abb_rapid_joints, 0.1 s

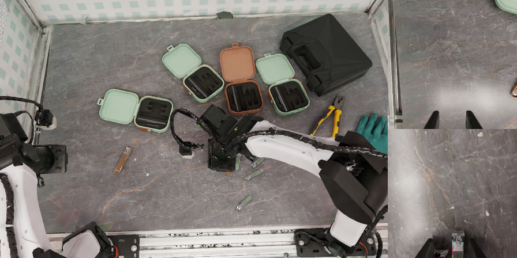R joints 50 107 69 -38 -10 -37, 226 1 18, 0 27 -96, 100 -5 -1, 35. L joints 29 67 50 -56 7 28, 220 401 117, 34 4 -94, 1 -100 -4, 28. Camera -20 47 880, 37 1 -93, -3 -100 -2
T_ROB_R: MoveAbsJ [49.6,107.0,68.6,-37.9,-10.0,-36.9], vmax, fine, tool0;
T_ROB_R: g_MoveTo 35.2;
T_ROB_L: MoveAbsJ [28.8,66.6,50.5,-55.7,7.4,28.0], vmax, fine, tool0;
T_ROB_L: g_MoveTo 28.1;

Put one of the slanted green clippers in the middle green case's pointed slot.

T_ROB_L: MoveAbsJ [29.1,67.0,48.0,-54.9,9.1,28.8], vmax, fine, tool0;
T_ROB_L: g_MoveTo 27.7;
